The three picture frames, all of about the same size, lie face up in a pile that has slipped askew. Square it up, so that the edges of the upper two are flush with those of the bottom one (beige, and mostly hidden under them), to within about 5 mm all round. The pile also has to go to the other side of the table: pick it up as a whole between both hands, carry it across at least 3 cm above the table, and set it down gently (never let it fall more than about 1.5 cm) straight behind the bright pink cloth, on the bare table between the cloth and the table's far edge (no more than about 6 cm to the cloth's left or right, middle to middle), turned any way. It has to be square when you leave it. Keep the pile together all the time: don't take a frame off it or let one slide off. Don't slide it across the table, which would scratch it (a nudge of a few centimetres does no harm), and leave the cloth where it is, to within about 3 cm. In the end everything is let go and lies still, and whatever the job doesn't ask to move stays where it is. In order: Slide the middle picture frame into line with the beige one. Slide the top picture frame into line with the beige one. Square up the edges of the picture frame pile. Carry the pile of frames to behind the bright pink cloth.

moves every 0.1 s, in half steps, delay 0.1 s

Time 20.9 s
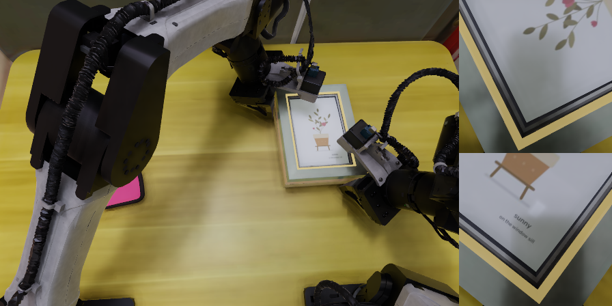C568 R557635292469587537577500564039 L525635328543588481461499408039

R517512506500524489489 L482544485482500515490
R507506517507516498489 L500540470478502507488
R492498529514506509492 L518536455473506499492
R484484545526496511493 L535522442470508488494
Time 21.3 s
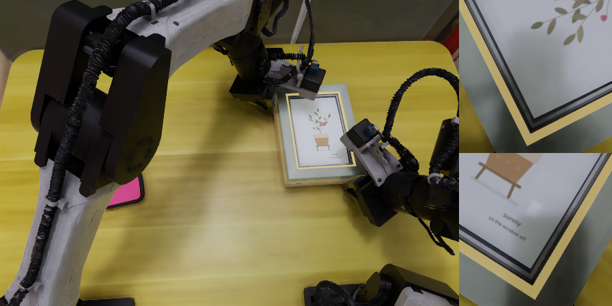C568 R557635292473587540583500556028 L524635329542589482461500408026

R477472560538488513494 L552508429467512478500
R474464561548486519495 L558506421462512470500
R472462560557484524495 L561504411454514463500
R473464552560482529505 L559510410450512455500
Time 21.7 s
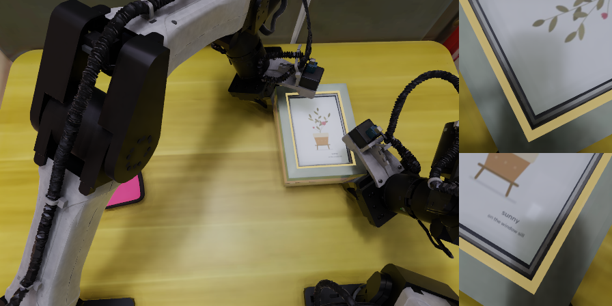C568 R557635292472585544584500554027 L524635330544588481461500408024

R474466544562480530500 L556514412448512450500
R500500500500500500500 L500500500500500500500
R500500500500500500500 L500500500500500500500
R497490508496498494500 L501502496
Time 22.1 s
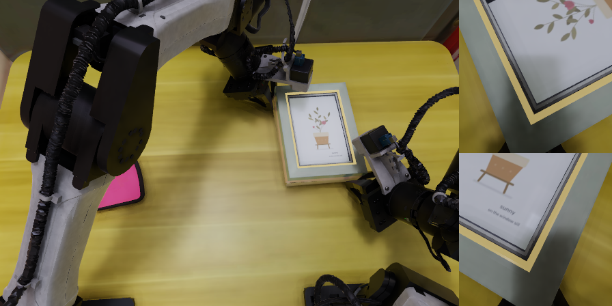C568 R558635292469579552586500551023 L524635330554581478462500407022

R495490509495496496500 L505500493
R495492507 L505500493
R495492507 L505500493
R495492507 L505502493
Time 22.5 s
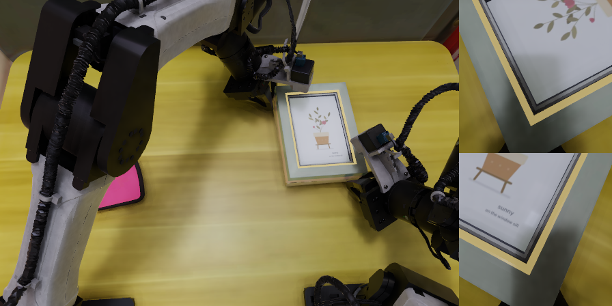C568 R558635292471581551586500550022 L524635330554581478462500408022

R495490507 L505500493
R490482518509490505500 L519494483493504491500
R484476528519486513500 L532490475488506481500
R477466536528480518500 L544484454478508473500
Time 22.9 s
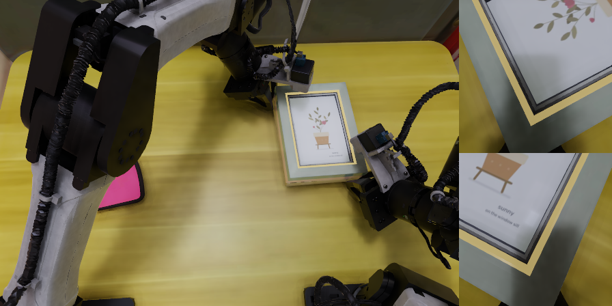C568 R558635292471581550586500551022 L524635330554581478462500408022

R468456544539474522500 L555478433466510463500
R462454535538472526500 L559470429465510456500
R457450525534472529500 L559464428463510453500
R457434527539472528500 L558442421461510459500
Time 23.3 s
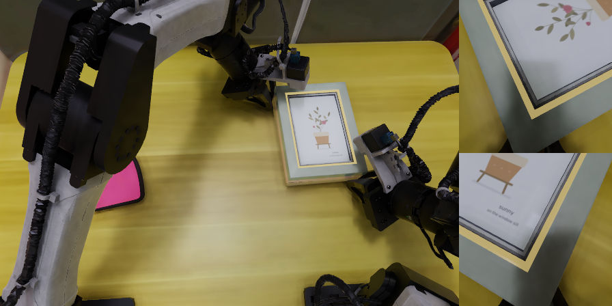C568 R558635292466579551585503552022 L524635330560576476464499407022

R458422530540472525500 L555422411458510464500
R462414531537474521500 L554412413463512472500
R465408534535478516500 L553404417466512475500
R469400540536478517500 L552392423471512475500
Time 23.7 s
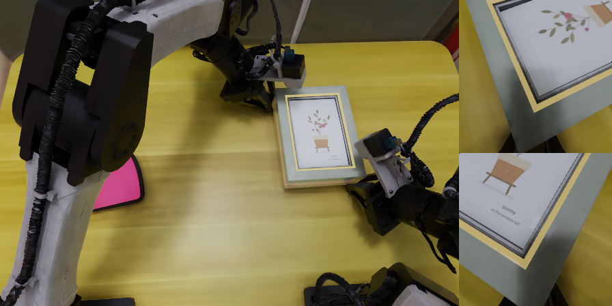C568 R557634290463578550584505554022 L524635328563573473464496407022

R471394547539480516500 L555382428473512474500
R473402552539480516500 L557382433476512472500
R474408555542482515500 L560384436479512469500
R474408555542482513500 L558380438479510469500
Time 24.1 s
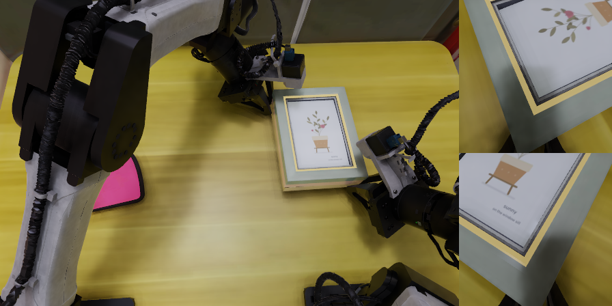C568 R557631289461579548583508554022 L523634327561573470464492407022

R475410553542482513500 L558384438479510469500
R476412555542482513500 L559384440479510469500
R478408558542482513500 L558372444482508468500
R478410558542482513500 L560374445482508468500
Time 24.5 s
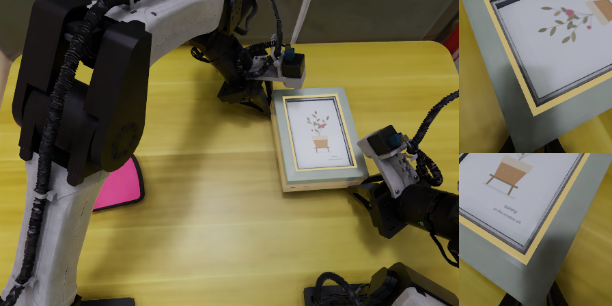C568 R556630288461579547583509554022 L523633326561573469464490407022

R478414558542482513500 L560378445482508468500
R478418556543482511500 L560378445482508466500
R476420555543482511500 L559378447482510466500
R476420555543482511500 L560380445484510467500
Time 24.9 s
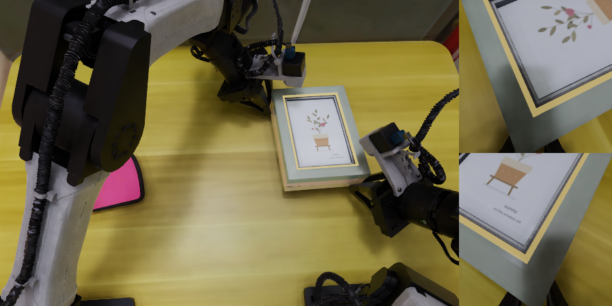C568 R556629289461579547583509554022 L523633326560574469465489407022

R478422556542482513500 L561380447484510467500
R474418557538480511500 L558374461492508463500
R474418557538480511500 L559374459492508463500
R474420557538480513500 L559376459492508463500
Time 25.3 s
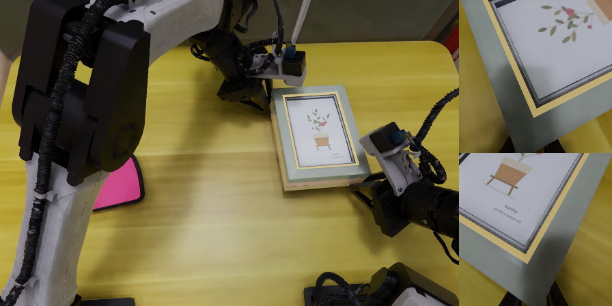C568 R556628289461579547583508555022 L522632326560574469465489407022

R473424552537482515500 L560376457492508461500
R469422551535480514500 L557370471499506460500
R469424551535480514500 L557372471499506460500
R464410572541474510500 L538364471499500460500
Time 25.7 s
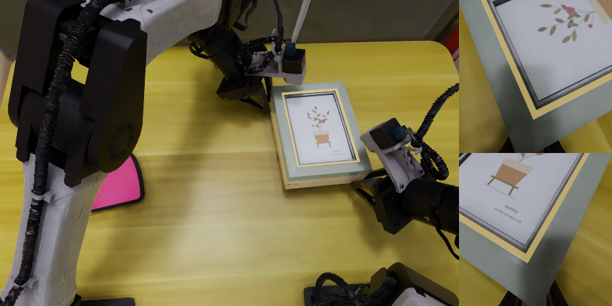C568 R556626290461579547582506556022 L522631327560574470466490407022

R459402592548468508500 L517362470499494461500
R440396598547462510500 L494360470497488461500
R431394601547458512500 L484356473499486460500
R442402588546468514500 L510370472499492460500
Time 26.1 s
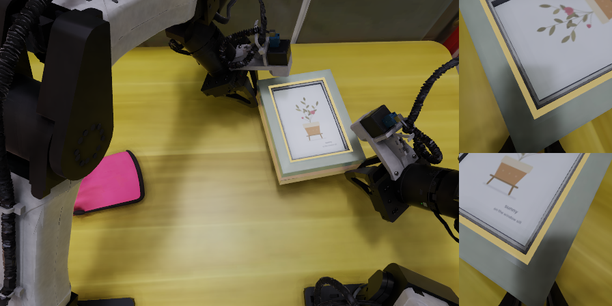C568 R552623294457579545576504565022 L514626327562575477474492404022

R454410577542476515500 L531380471501500460500
R444420574541474516500 L524396473501496462500
R425420582538464518500 L499406472502490463500
R417418585540462518500 L490406473502488463500
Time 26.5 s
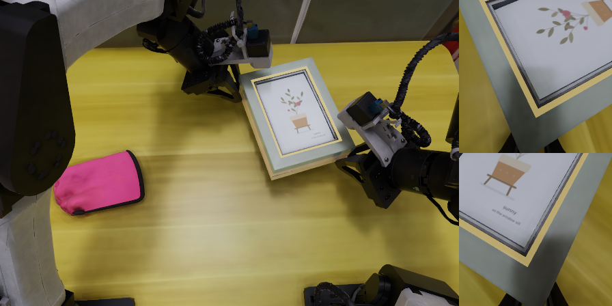C568 R548621297454579542570503571022 L506623326564575483483492402022

R407414590543458523500 L487400483507486462500
R400410592544458526500 L487400489511484463500
R416414583542464525500 L508406490509492463500
R420412576541468527500 L518406491509496463500
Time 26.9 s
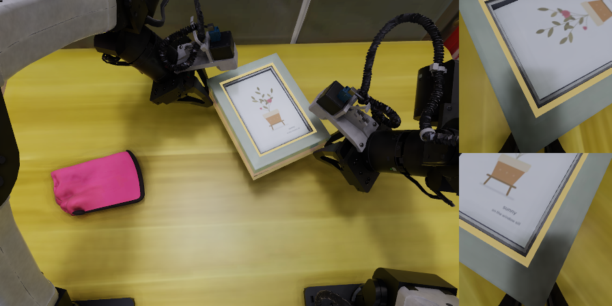C568 R539621302448578534559504581022 L494622325565576492497492400022

R408410574540464531500 L515410495513494464500
R384410576538454537500 L493414491512486466500
R393408570538458537500 L505412493512490466500
R400404567539460539500 L517410500514494465500
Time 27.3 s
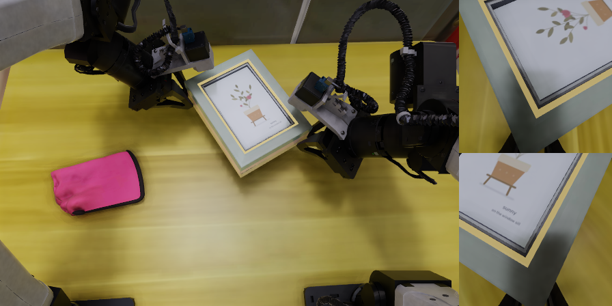C568 R532621306444578529550504587022 L485622323564577499508492401022

R391406562533458539500 L510412501516492467500
R396410555531460538500 L518416498514496467500
R380412553528454540500 L501416498513490469500
R389412544528458542500 L515416501515494469500
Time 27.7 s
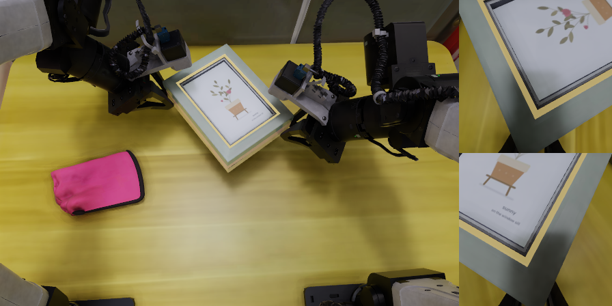C568 R526621310441577524542505590022 L477621323563578506517494402022

R374418538520450541500 L497420497514488471500
R362422530513446543500 L486422497513484475500
R379422523513452541500 L504422499514490473500
R394424513513460543500 L522422504514496471500
